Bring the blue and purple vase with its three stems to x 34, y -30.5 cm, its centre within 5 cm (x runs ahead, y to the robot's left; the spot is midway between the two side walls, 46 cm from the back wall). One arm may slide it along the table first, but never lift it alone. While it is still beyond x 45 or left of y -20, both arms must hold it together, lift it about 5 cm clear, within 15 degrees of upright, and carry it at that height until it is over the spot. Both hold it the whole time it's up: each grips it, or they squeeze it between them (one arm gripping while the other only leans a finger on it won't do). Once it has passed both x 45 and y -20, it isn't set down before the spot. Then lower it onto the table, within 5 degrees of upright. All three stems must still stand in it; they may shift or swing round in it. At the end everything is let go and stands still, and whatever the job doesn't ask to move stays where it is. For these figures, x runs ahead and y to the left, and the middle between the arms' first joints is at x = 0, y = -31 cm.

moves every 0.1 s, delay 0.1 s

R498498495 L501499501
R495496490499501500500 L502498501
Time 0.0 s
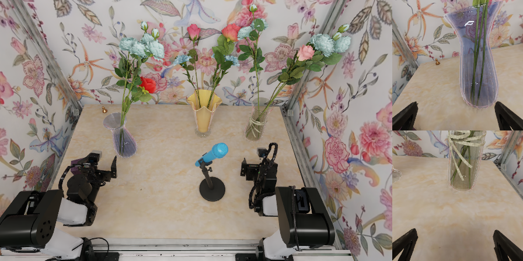C551 R564702373508534594600495494093 L406690370502508600598521496094

R489492478499502501500 L504495503501500498500
R484487469498503501500 L506492505502500497500
R483488463497504502500 L508488507503500496500
R485492461495506502500 L507484509503500495500
R487501460492507502500 L506482510504499494500
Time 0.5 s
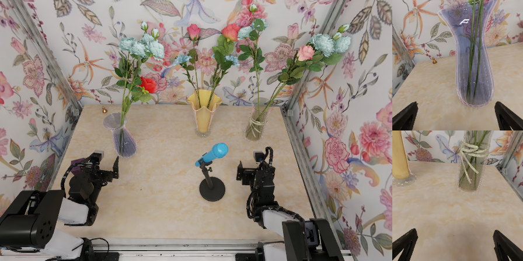C551 R554692362505530595600497496093 L409690371504509600598518494094

R488507459490507501500 L506481510504499494500
R489509459489507500500 L507483509503499494500
R490510458489507500500 L506483509503499494500
R499513470490507499500 L504485507503499495500
R499508472492507498500 L503485507503499495500
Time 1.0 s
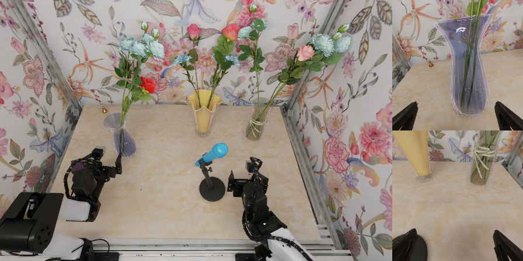C551 R544690349500534594600500499093 L412687374505507600599513494094

R494500473495506498500 L504485507503499495500
R491495477497504499500 L504484507504499496500
R489488478500504500500 L505482508504499495500
R490486478501504501500 L505482508504499495500
R491489482501503500500 L505483507504499496500
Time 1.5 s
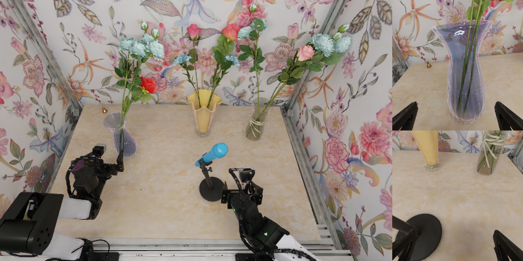C551 R535691338496539592600499505093 L414685376505507600599509494094

R489488483503501500500 L505483507504499496500
R486488485504500501500 L504483506504499495500
R480488484505497501500 L504482507504499495500
R478488488505496501500 L504482507504499495500
R481488493506497502500 L504482506504499496500
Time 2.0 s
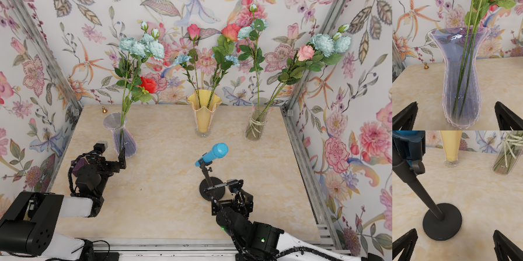C551 R526691331487539591599497516093 L416684377505507600600506495094

R481487495506497502500 L504483505504499496500
R482485497506497504500 L503484505504499497500
R484484498506498505500 L502484505504499497500
R489484501506500505500 L501484504504499497500
R490485501505500504500 L501485504504499497500
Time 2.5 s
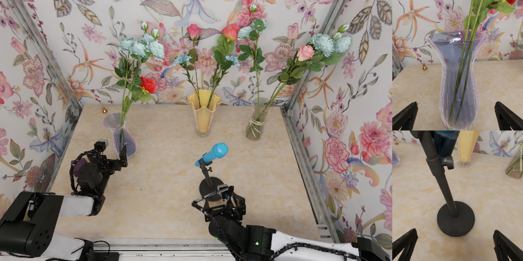C551 R519690329480536591597497523093 L417683378505506600600504495094

R491486501505501504500 L502485504504499498500
R490487501505500503500 L502484504505499498500
R490487501505500503500 L502484504504500498500
R491486501504500503500 L502485504504500497500
R491487500504500503500 L502484504504500497500
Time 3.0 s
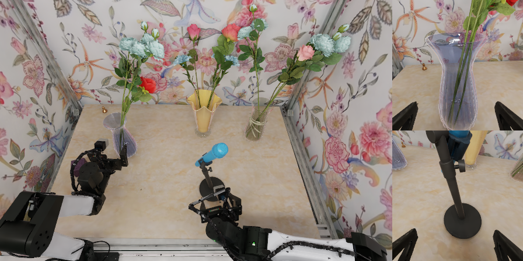C551 R516690328477535591597498525093 L417682378505506600600503495094

R494487501504500503500 L502485504504500498500
R496486502504501503500 L502485503504500498500
R498486503504502503500 L502485503504500498500
R499488503503502502500 L502485503504500498500
R499488502503502503500 L502485503505500498500
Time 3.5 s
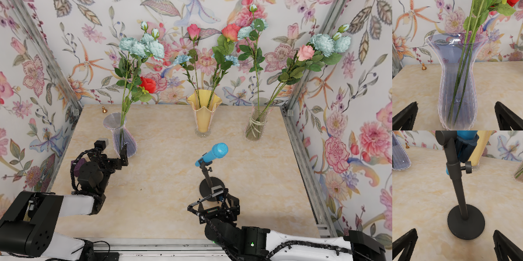C551 R515690328475534591596498527093 L417682378505507600600502495094

R499488502503502502500 L502485503505500499500
R499488502503502502500 L502484503505500499500
R499488502503502502500 L501485503505500499500
R499488502503502502500 L501485503505500499500
R499488502503502502500 L501485503505500499500
R499490502503502502500 L501485503505500499500
R500493502502502502500 L501485503505499499500
R501497501 L501485503505500499500
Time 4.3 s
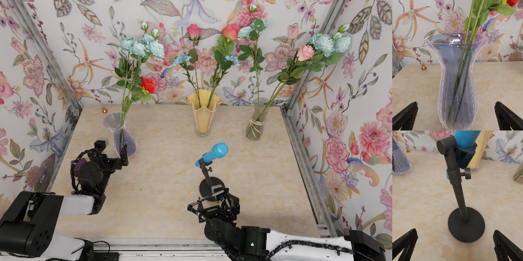C551 R514687328476532592597499526093 L417681379505505600600502495094

R500498501 L501488502504500499500
L501490501503500499500
L500491500503500499500
L501491500503500499500
L501491500503500499500
L500491500503500499500
L500491500503500499500
L501491500503500499500
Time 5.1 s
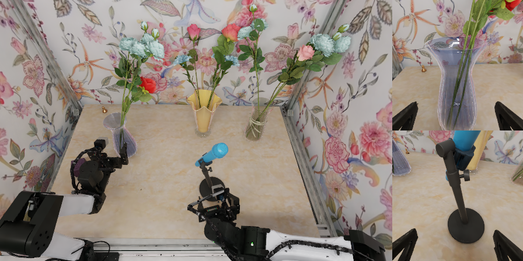C551 R514687328476531592597499525093 L417680379505505600600502495094

L501491500503500499500
L500491500503500499500
L500491501503500499500
L501491500
L501489509503500499500
L501487517503500499500
L501487531
L501495540
L501502534
L500505532497500500500
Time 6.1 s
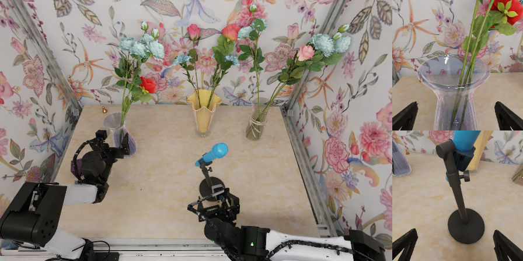C551 R514687328476531592597499525093 L419675391505500600600502495094

L499506532497500500500
L499507529497500500500
L499509523497500500500
L499510511496500500491
L499509506497500500491
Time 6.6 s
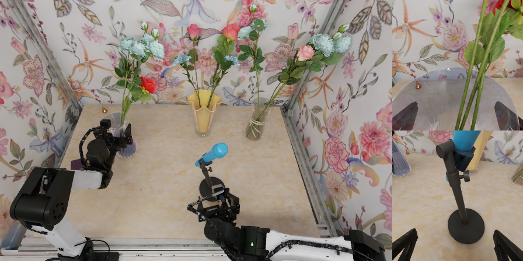C551 R514687328476531592597499525093 L419675400504500600600502496090

L498508503497500500482
L498507503497500500482
L498507503497500500482
L499507503498501500482
L499507503498501500491
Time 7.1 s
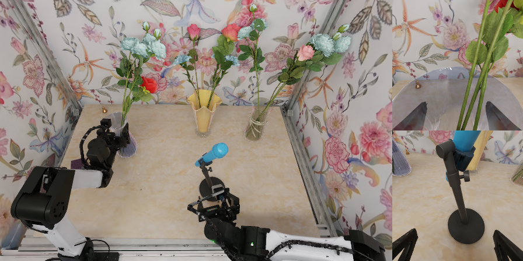C551 R514687328476531592597499525093 L419675400504500600600502496072

L499507502498501500491
L500509501498502500491
L501512499498504500490
L506512494498509500490
L510512490497513500490
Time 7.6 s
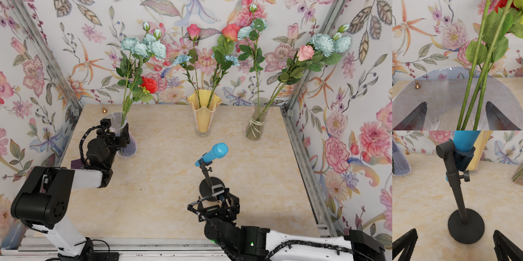C551 R514687328476531592597499525093 L419675400507500600600501493072

R495500499501498500500 L516512484497519500490
R490500498501497500500 L522512479497524500490
R475499495502493500500 L527512474496528500490
R463499493503490500500 L530512472496531500490
R454497493503488502500 L531512472495532501490
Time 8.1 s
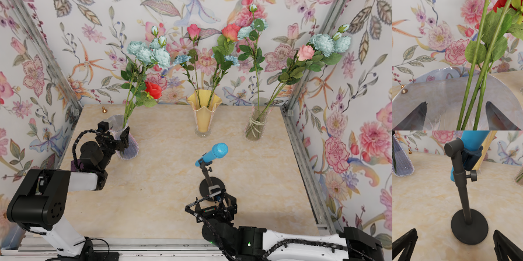C551 R507689327472531591595496531093 L424675394531499595595501469072

R451494494504488504500 L531512471496532501490
R462492495503491505500 L526512476496525500490
R459490496503491507500 L526511474496525500490
R456492498502490506500 L526511473495526500490
R462495498502491504500 L521511476495522500490
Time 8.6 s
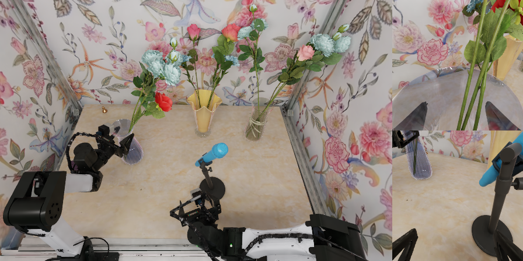C551 R493689327464528589592496538093 L431675388555499583583502445071

R461496501503491504500 L521511474495523500490
R459495504504490505500 L523510472495525500490
R454497510505490506500 L525510469495529500490
R454496514506490507500 L526510467495531500490
R456494520508490508500 L526510467495532500490
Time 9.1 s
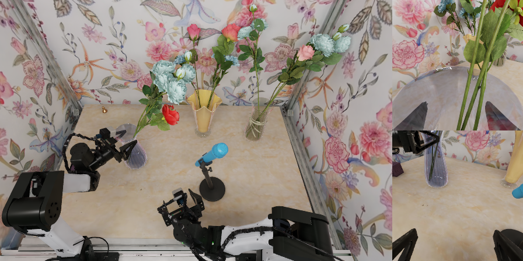C551 R478691330457523587589495545093 L437675381576499565565502424071

R456492522509490509500 L526509468495532500490
R457491524511489510500 L524510469495531500490
R460490524511489510500 L521510470495529500490
R469489518510490509500 L516510475495524500490
R474488515509491508500 L513510478495520500490
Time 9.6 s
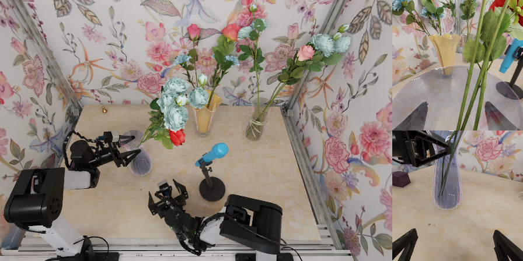C551 R465693340450513586586497550093 L444675373591499542542503409070

R478489512508492507500 L511511481495517500490
R481493512507493506500 L510511483495515500490
R485497510506493504500 L509511485494514500490
R488498508505494503500 L509511486494512500490
R490499505504495502500 L508511487493511500490
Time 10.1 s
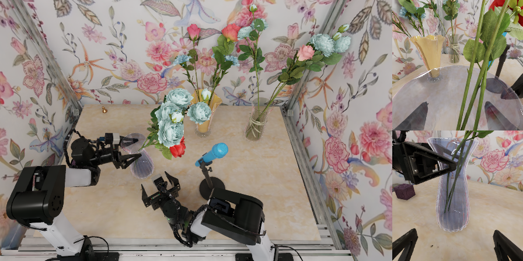C551 R459691346446503584584499554093 L446675370595499530530505405070

R491499504504495502500 L507512488493510500490
R492500504503495501500 L507512490493509500490
R493502505503495501500 L506512490493508500490
R493502506503496501500 L506512490493508499490
R494503504503496501500 L506512491492508499490
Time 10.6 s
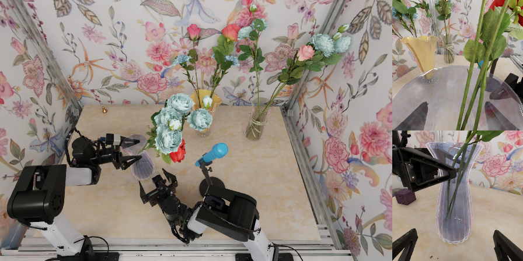C551 R457690348445499584584500555093 L447675368597499525525505403070

R495503501502496500500 L506512492492507500490
R497503499501496499500 L505512492492506500490
R498502499501497499500 L505512492492505500490
R498502499501497499500 L504512492492505500490
R498502499501497499500 L504512492492505500490
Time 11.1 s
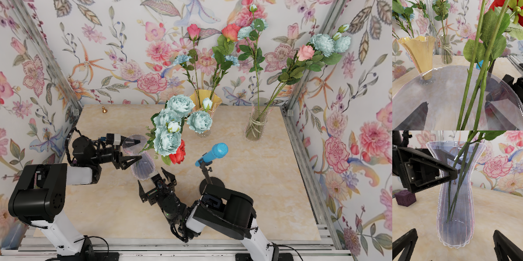C551 R456690349445498583583499555093 L447675368597499523523505403070

R498503499501497499500 L504512492492505500490
R499503499501497499500 L504512492492504500490
R499503499501497499500 L504512492492504500490
R499503499501497499500 L504512492492504500490
R499503499501497499500 L504512492492504500490
R499504499501497499500 L504512492492504500490
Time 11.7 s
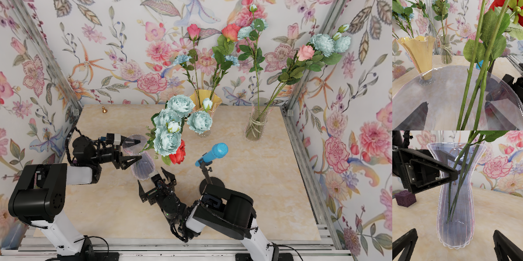C551 R456690349444497583583499556093 L447675368597499523523505403070

R499504499 L504512492492504500490
R500505499 L504512492492504499490
R500504498 L504512492492504499490
R500504499 L504512493492504499490
R501504499 L503512493492503500490
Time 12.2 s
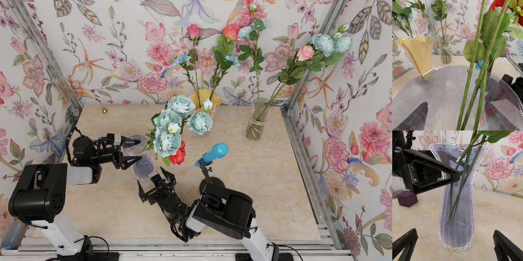C551 R455689349443497582582499557093 L447675368598499522522505403070

R501504499 L503512493492503500490
R501504499 L503512493492503500490
R501504499 L502512494492503499490
R501504499 L502512494492503499490
R501504499 L503512494492503500490
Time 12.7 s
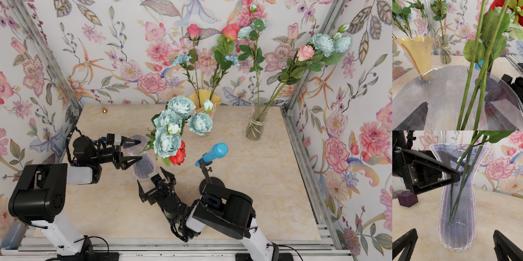C551 R455689349443496582582499557093 L448675367598499521521505402070

R501504499 L502512494492503500490
R501504499 L502512494492503500490
R501504500 L502512494492503500490
R502504500 L502512494492503500490
R502503500 L502512494492503499490
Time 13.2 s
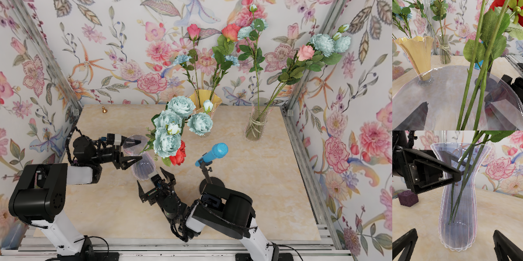C551 R455690349442497582582499558093 L448675367598499521521505402070

R502503499 L502512494492503499490
R501503499 L502512494492502500490
R501502499 L502512494492502500490
R501502499 L502512494492502500490
R501502499 L502512494492502500490
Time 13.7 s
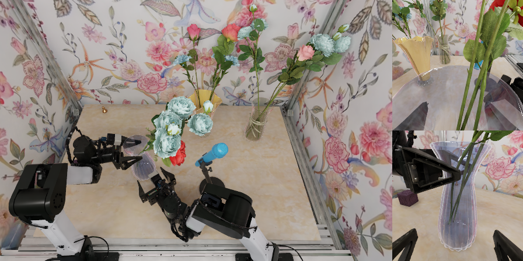C551 R455690349442497582582499558093 L448675367598499521521506402070

R501502499 L502512494492502499490
R496500507 L500506497496501500490
R492497515 L499500501500499500490
R484495527 L500501501
R478495532
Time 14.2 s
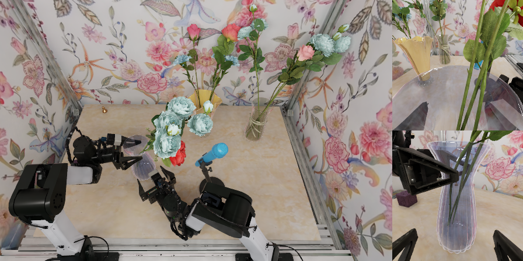C551 R453688354443495582582499557093 L448675367598499521521506402070

R477497530
R483503518498498497500
R485506514497498497500
R486505512498498497500
R485503514
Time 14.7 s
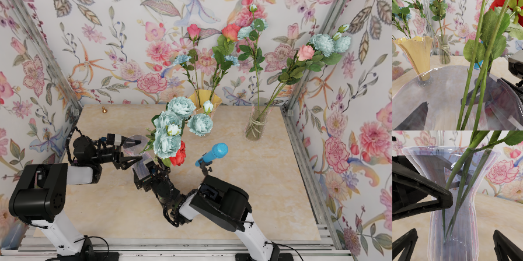C551 R448688362443496582582499557093 L448675367598499521521506402070

R487502514
R489502512
R490502510
R491502509
R491502509
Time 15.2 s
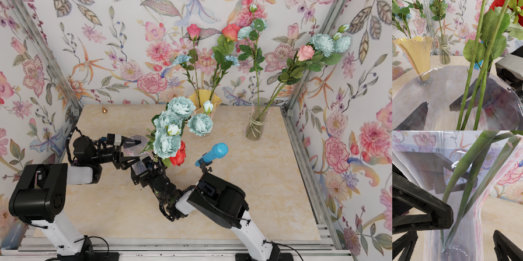C551 R445688366442496581582498558093 L448675367598499521521506402070

R491501509
R493501507
R495501505
R496501503
R496501503
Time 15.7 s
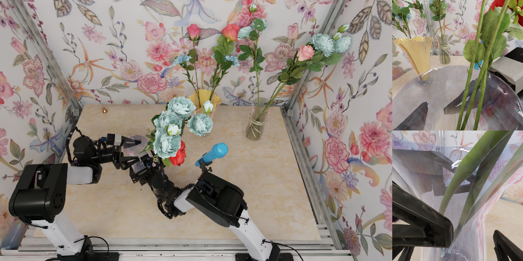C551 R443688367442497581581498558093 L448675367598499521521506402070

R497501503
R498502502
R499503501
R499502501
R499502501
R499502501
R499502501
R499502501
R499503501
R499502501
R499502501
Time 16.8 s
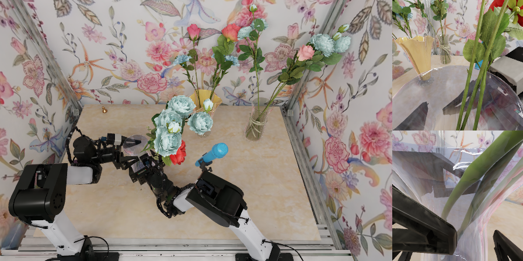C551 R443688368442497581581498558093 L448675368598499522522505402070

R499502501
R499502500
R499502500
R499502500
R499502500 L500500498
R499502500 L500500498
R499502500 L500500498
R499502500 L500500498
R499502500 L500500497
L500500497
L500500497
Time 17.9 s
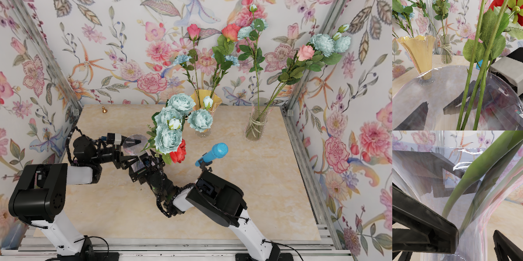C551 R443688368442497581582498558093 L448675368597499523523504403070

L501500497
L501500497
R500501499499500500494 L501500497501502500504
R500501499499500500494 L501500497
R500501499499500500488 L501500497
R500501499500500499488 L501500496
R500501499500500499488 L501500496
R500501499500500499488 L501500496
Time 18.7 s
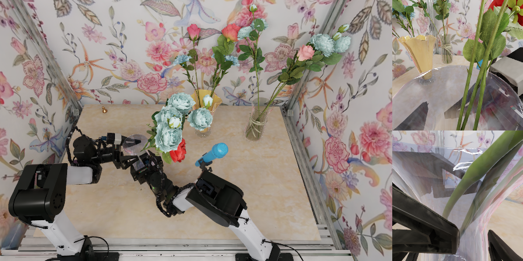C551 R443688368442497582582499558075 L447675368597499523523504403070

R500501499500500499488 L501500496
R500501499500500499488 L501500496502503500500
R500501499500500499494 L501500496
R500501499500500499494 L501500496502503500500
R501494498501500500494 L500489498500502500500
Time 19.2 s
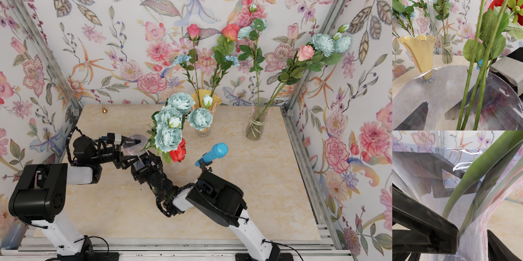C551 R443688368442497582582499558074 L447675368597499523523504403070

R502488498501500502504 L499478500499501500500
R502475498503500504500 L499466500500501501500
R502462498504500506500 L499454500503501500500
R503448498504501505500 L499439500504502500500
R504438498504501504500 L500428500505502499500
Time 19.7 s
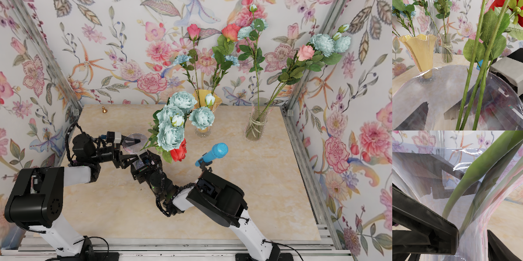C551 R442684368442496581581501558074 L447672368597501524524503403069

R516443495503505503500 L512433497504506499500
R527452492503509503500 L523442494504509499500
R539468490502512503500 L534458491503513499500
R545478488502514503500 L540469488503515499500
R548483488502516503500 L542474487503516499500
